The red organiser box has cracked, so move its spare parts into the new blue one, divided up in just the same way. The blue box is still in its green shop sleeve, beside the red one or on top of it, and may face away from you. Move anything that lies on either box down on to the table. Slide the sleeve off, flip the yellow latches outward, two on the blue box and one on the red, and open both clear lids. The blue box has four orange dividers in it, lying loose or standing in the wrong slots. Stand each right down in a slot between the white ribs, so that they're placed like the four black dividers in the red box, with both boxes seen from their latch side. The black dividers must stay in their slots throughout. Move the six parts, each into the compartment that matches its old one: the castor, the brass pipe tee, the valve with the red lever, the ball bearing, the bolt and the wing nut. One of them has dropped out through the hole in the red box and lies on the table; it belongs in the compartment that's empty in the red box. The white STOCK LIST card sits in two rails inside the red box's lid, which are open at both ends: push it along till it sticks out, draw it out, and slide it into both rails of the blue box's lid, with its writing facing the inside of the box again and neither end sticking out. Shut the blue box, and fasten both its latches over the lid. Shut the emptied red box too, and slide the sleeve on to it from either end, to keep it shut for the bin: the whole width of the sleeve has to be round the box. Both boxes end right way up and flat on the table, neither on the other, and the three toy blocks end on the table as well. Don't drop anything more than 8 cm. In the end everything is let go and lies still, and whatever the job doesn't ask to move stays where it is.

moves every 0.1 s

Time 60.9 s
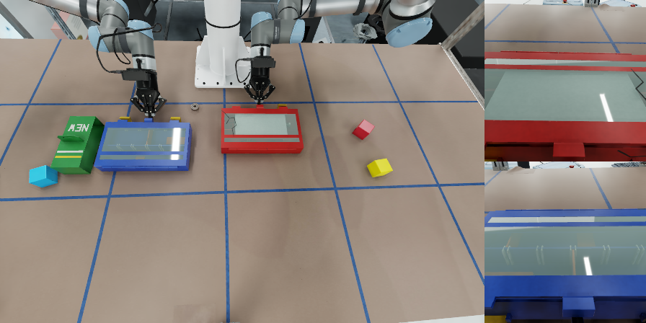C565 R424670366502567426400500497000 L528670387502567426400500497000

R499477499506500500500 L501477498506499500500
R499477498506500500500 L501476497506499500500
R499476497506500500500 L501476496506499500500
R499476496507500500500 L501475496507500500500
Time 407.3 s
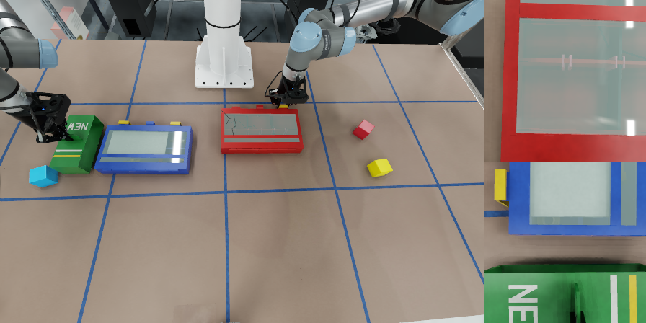C565 R365658339500600500503500400004 L552671389500600502400500496037

R499475500
R499476500
R499482500
R499488500
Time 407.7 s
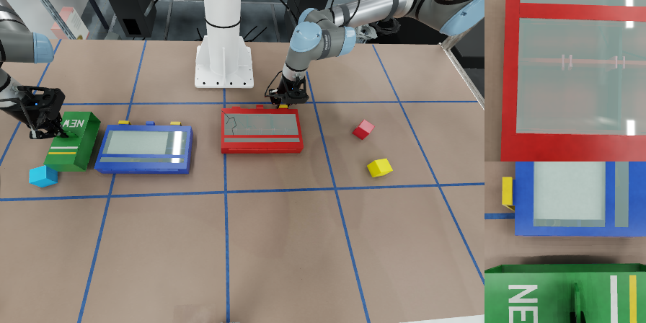C565 R365653339500600500503500400004 L552671389500600502400500496037

R499493500
R499496500
R499497500
hold
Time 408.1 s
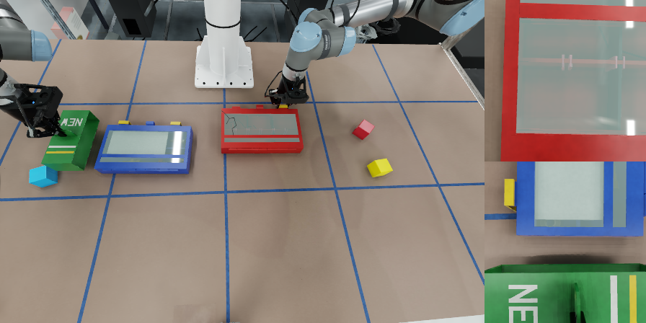C565 R364651339500600500503500400004 L552671389500600502400500496037

hold
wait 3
R509497498
R530485494
R557469490500500501497
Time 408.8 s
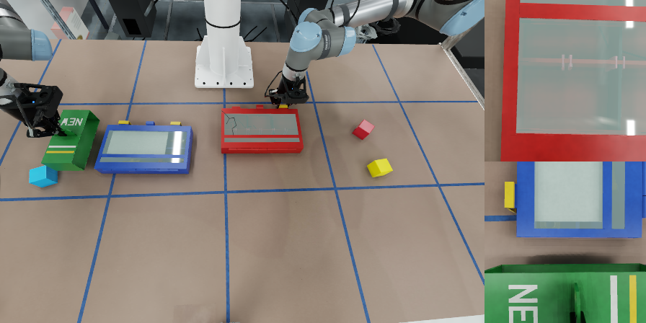C565 R366650338500600500503500400004 L552671389500600502400500496037

R579453489501499501497
R586445491
R575449495
R553463498
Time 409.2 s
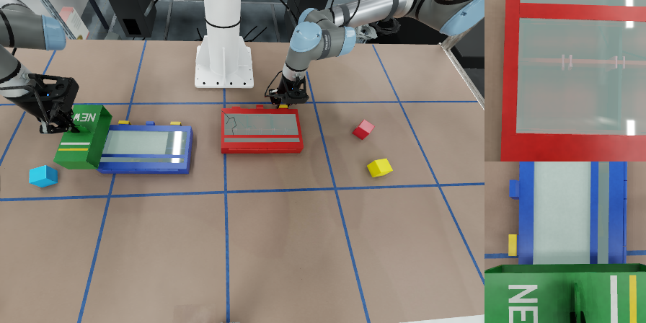C565 R385639336499600501503501400004 L552671389500600502400500496037

R533476500
R518487501
R509494501
R505497500
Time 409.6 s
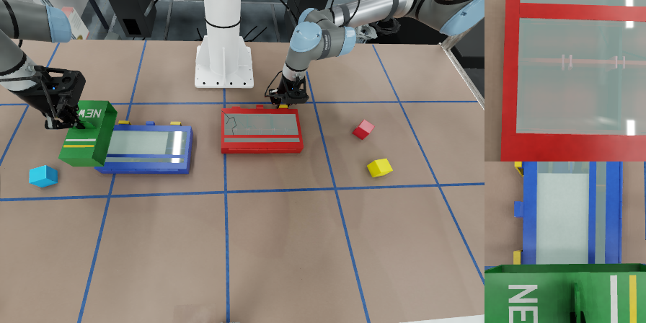C565 R391634336499600501504501400004 L552671389500600502400500496037

R503498500
hold
hold
hold
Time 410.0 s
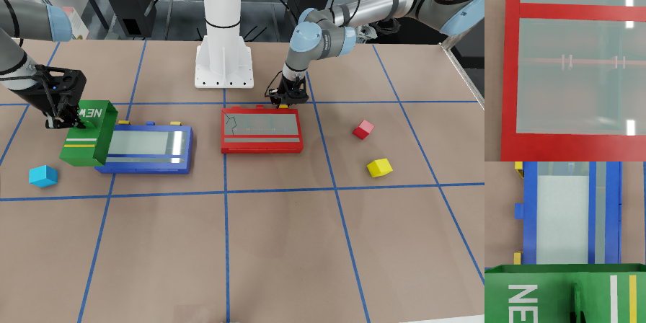C565 R391634336499600501504501400004 L552671389500600502400500496037

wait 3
R510504500500500501497
R539512500
R583522503500500502497
R631531513
R617526513
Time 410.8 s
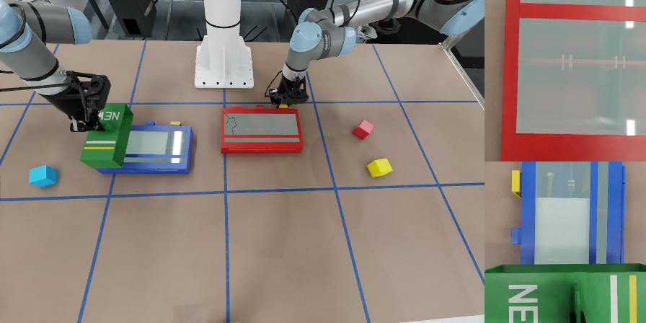C565 R408638337498600501504501400004 L552671389500600502400500496037

R648527529499500501497
R612519526
R638517542499500499497
R605511535
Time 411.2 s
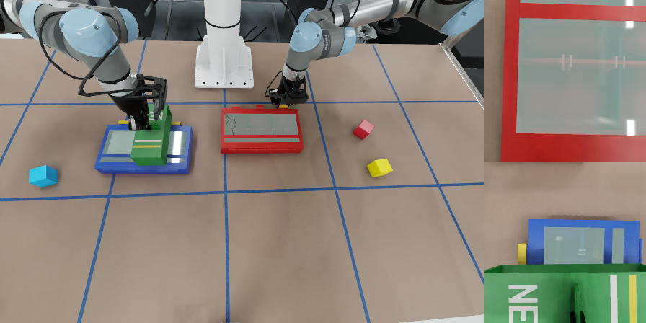C565 R439643343497600500504500400004 L552671389500600502400500496037

R624508550
R593504540
R600501548500501498497
R584498544
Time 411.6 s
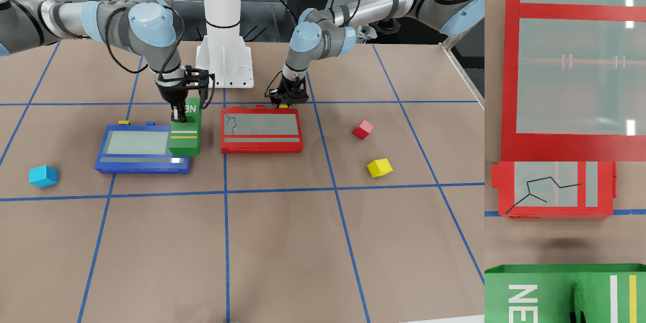C565 R464645353498600500504500400004 L552671389500600502400500496037

R562498534
R540498523
R522499513
R511500506
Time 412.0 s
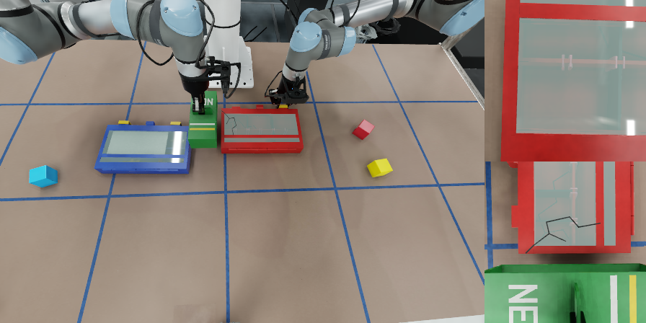C565 R476644360500600500504500400004 L552671389500600502400500496037

R504501502
hold
R497501498
R496501497
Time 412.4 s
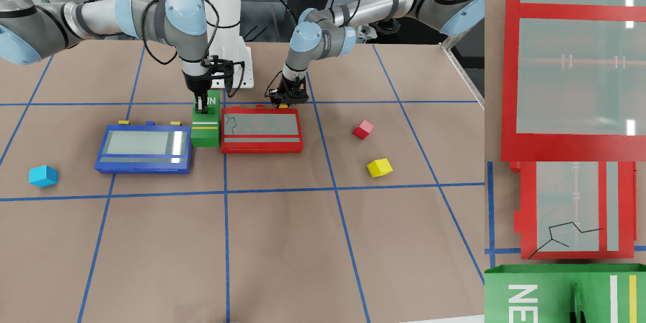C565 R478644361500600500503500400004 L552671389500600502400500496037

R496500497
R496500497
R496500498
R498500499
hold
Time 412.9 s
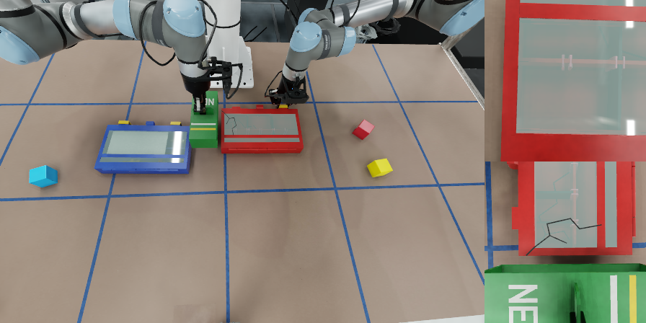C565 R477645360499600500503500400004 L552671389500600502400500496037

hold
R502499501
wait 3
R502505498 L500500500500500502490
R503510496 L501501500499500503490
R503512495500501501497 L501501500499500504490
R502515495 L501501500500500504490
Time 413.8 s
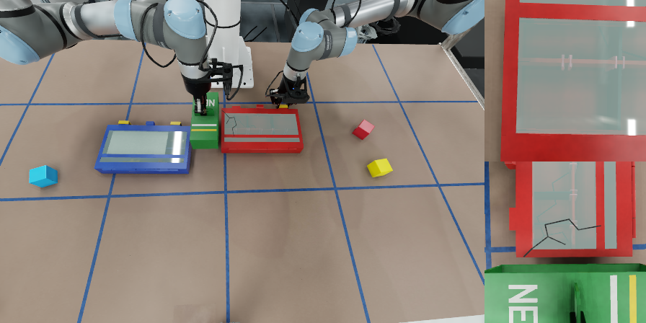C565 R477646360499600500503500400004 L552671389498600502400498497037

R502516497 L501501499500500503490
R501517498 L501500499500500503490
R501517499
R500517499 L501500499500500503490
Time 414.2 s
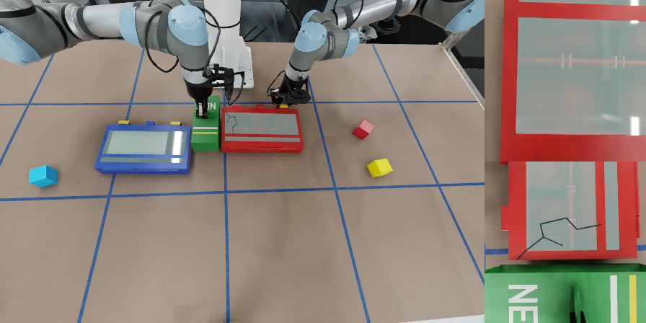C565 R478649359499600500503500400004 L552671389495600502400495497037

R499514500
R498513500
R498513500
R498512500
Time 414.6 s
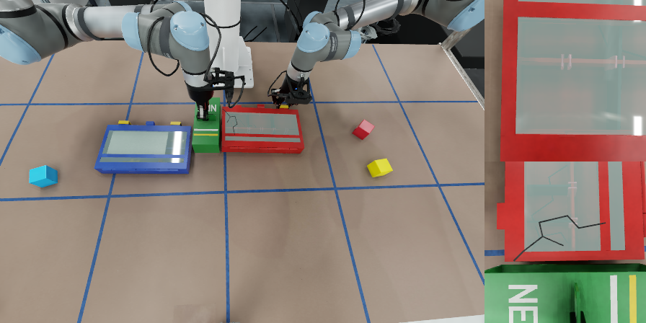C565 R478652359499600500503500400004 L552671389493600502400493497037

R498512500
R498511500
R498511500
R498510500
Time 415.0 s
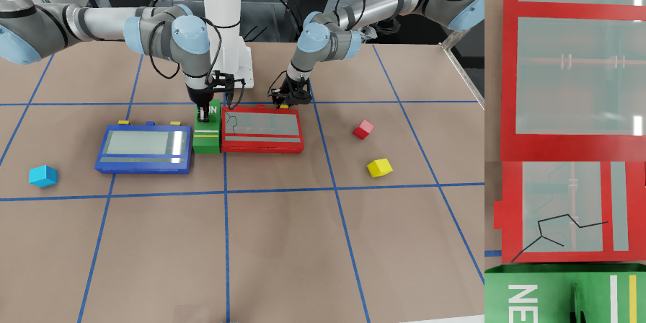C565 R478654359499600500503500400004 L552671389493600502400493497037

R498509500
R498509499
R498508499
R498508499
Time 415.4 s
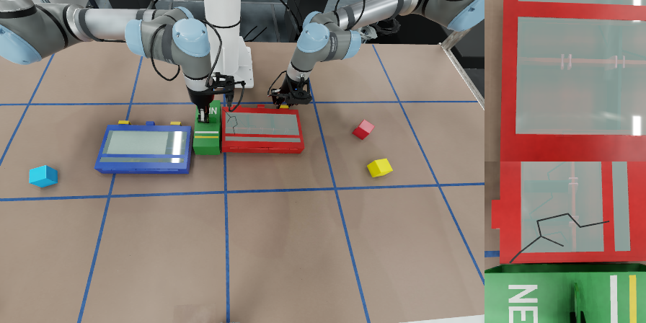C565 R478656359499600500503500400004 L552671389494600502400494496037

R498507500
R498506500
R497506500
R497506500
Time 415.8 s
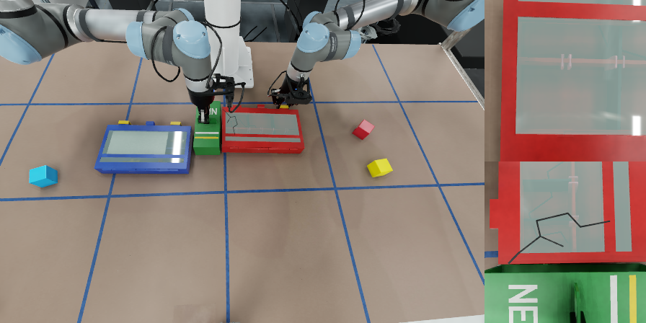C565 R478657359499600500503500400004 L552671389494600502400494496037

R497506500
R498506500
R498506500
R498506500
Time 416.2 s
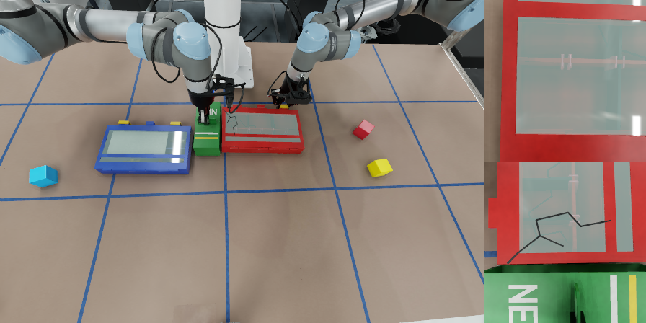C565 R478657359499600500503500400004 L552671389494600502400494497037

R498507500
R497506500
R497506500
R497504500
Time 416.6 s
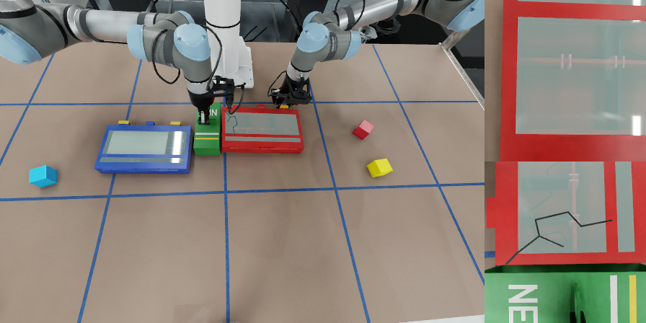C565 R478658359499600500503500400004 L552671389493600502400494497037

R498504499
R498503499
R498503499
R498502500
R498501500
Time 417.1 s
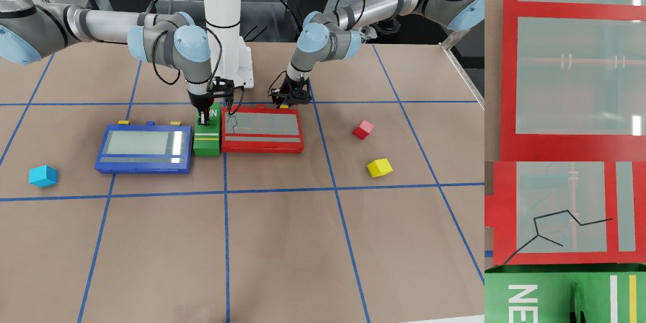C565 R478659359499600500502500400004 L552671389493600502400493497037

hold
hold
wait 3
R502497499
R503496499500499501497
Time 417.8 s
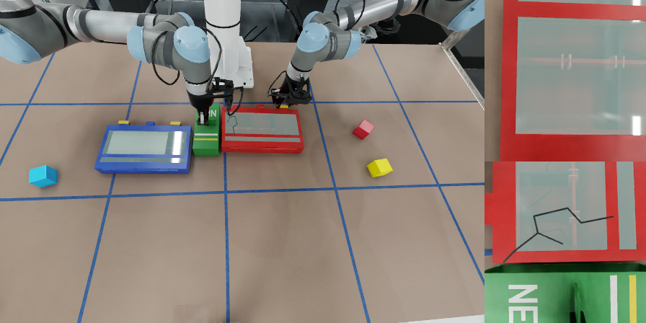C565 R477659359498600500502500400004 L552671389493600502400493497037

R504494499500499502497
R505492498
R507493498
R508495498
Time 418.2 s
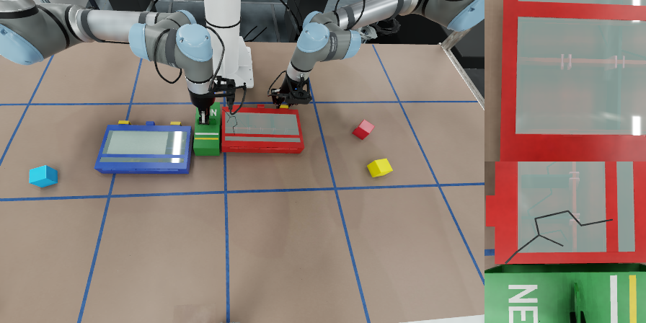C565 R478658359497600500503500400004 L552671389493600502400493497037

R509497499
R510499499
R511499499
R511500500
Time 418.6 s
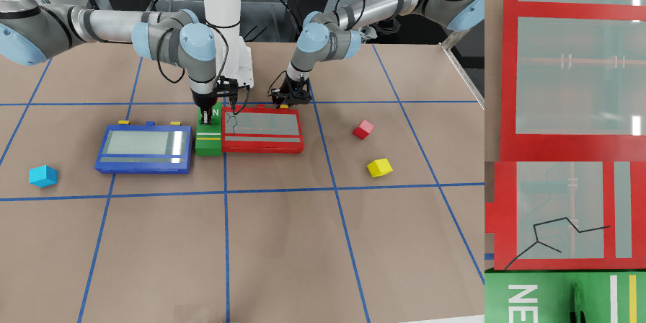C565 R480657359497600500503500400004 L552671389493600502400494497037

R515500501
R519500501
R518500501
R520501501
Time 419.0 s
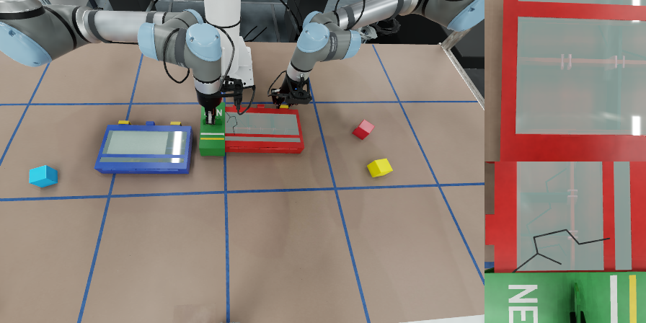C565 R484657359497600500503500400004 L552671389493600502400494497037

R521501501
R519501501
R521500501
R522500502
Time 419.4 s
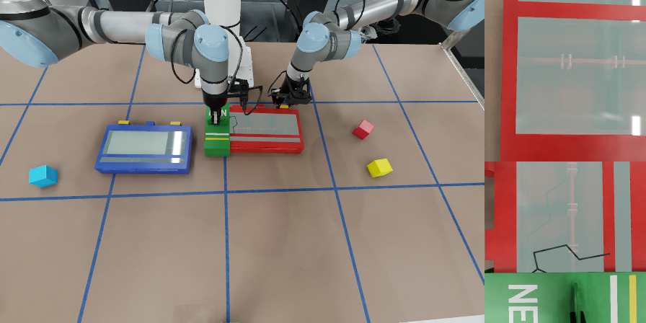C565 R488658359497600500503500400004 L552671389493600502400494497037

R520500501
R521500502
R522501501
R523501501
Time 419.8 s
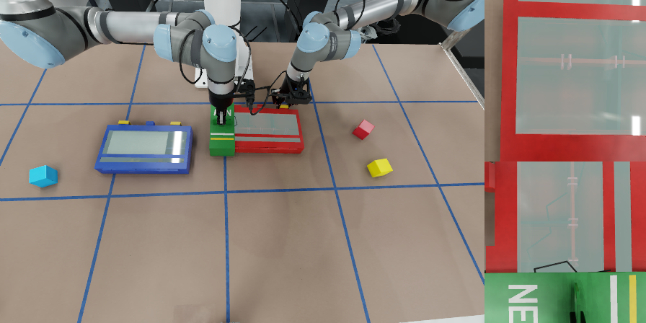C565 R493658359496600500503500400004 L552671389493600502400494497037

R523501501
R522501501
R521500501
R518500501
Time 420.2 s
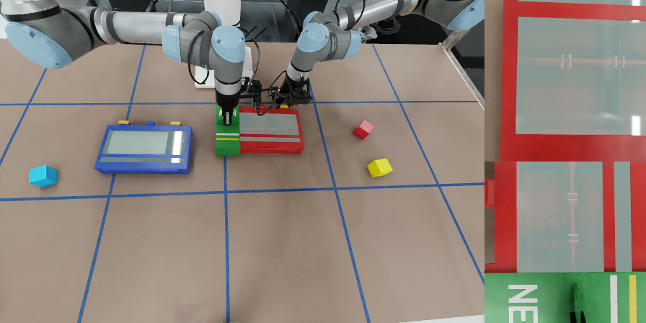C565 R497658359496600500503500400004 L552671389493600502400494497037

R516500501
R515500501
R514500501
R513500501
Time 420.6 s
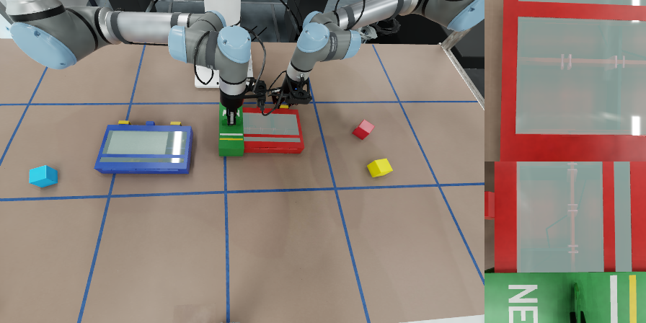C565 R501658359496600500503500400004 L552671389493600502400494497037

R513500501
R512500501
R511500501
R510500501
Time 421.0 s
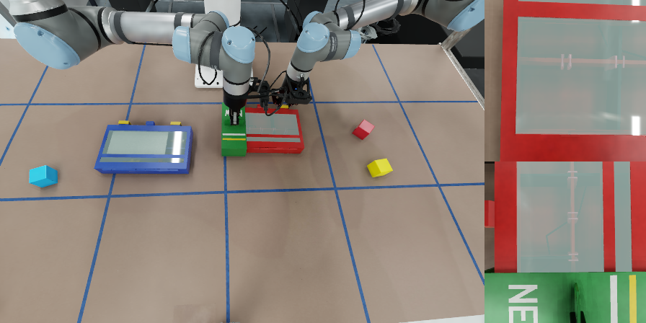C565 R503658359496600500503500400004 L552671389493600502400494497037

R509500501
R509500501
R508500501
R507500501
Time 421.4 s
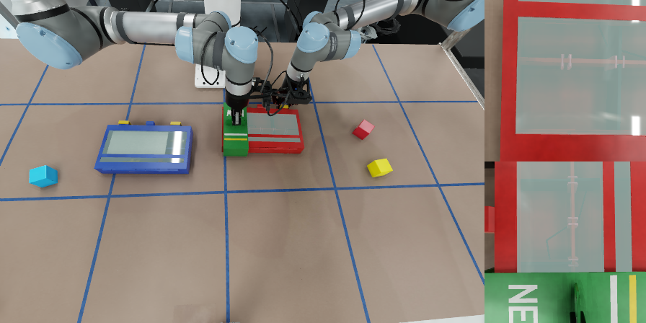C565 R504658360496600500503500400004 L552671389493600502400494497037

R507500501
R507500501
R507499501
R507499501
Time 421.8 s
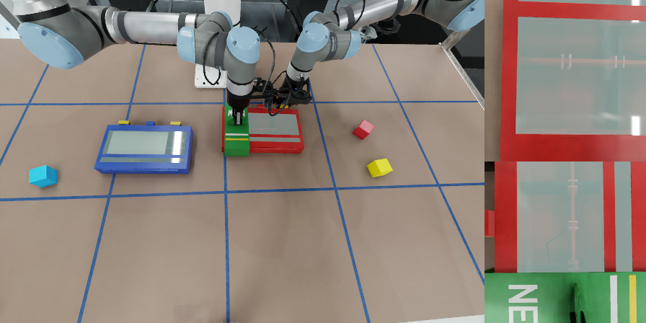C565 R506658360496600500503500400004 L552671389493600502400494497037

R507499501
R507500501
R506500501
R506500500
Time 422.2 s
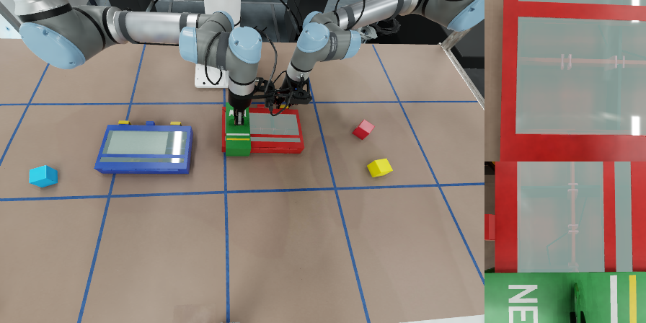C565 R507658360496600500503500400004 L552671389493600502400494497037

R506500500
R505499500
R505499501
R504499501
